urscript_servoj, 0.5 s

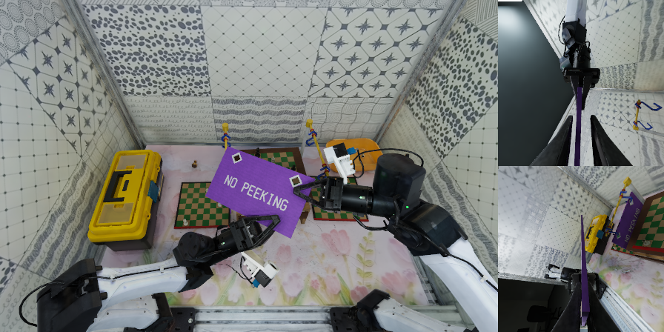R joints 30 57 75 -35 -39 48, 199 -69 423, 31 92 -24, 39 -35 -85, 5. L joints -60 68 26 70 14 102, 151 -15 375, 23 -85 47, 40 -36 -84, 23. Camera -99 49 879, 63 -1 -78, 0 -100 1
servoj([0.5278, 0.9883, 1.3011, -0.6140, -0.6824, 0.8461]) # right
rq_move(241) # right
servoj([-1.0510, 1.1784, 0.4568, 1.2272, 0.2459, 1.7779]) # left
rq_move(184) # left

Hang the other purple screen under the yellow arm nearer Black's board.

servoj([0.5230, 0.9890, 1.3032, -0.6191, -0.6768, 0.8424]) # right
rq_move(255) # right
servoj([-0.9973, 1.0684, 0.3339, 1.2561, 0.2999, 1.7470]) # left
rq_move(181) # left
